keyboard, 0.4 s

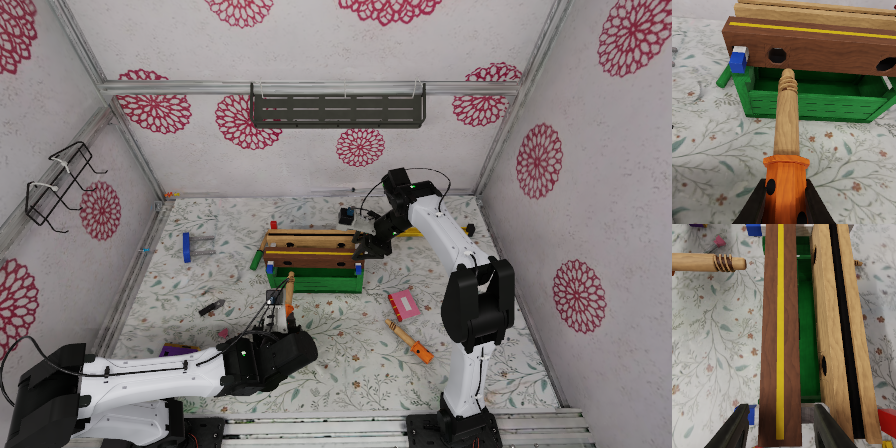R 45 689 494, -63 77 2, 2 0 100, 48. L -123 738 332, 6 53 84, 100 -6 -3, 26. Camera 881, -1 77 64, 100 1 0

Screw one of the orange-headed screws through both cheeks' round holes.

L> a1 f2 w6 j1 x25
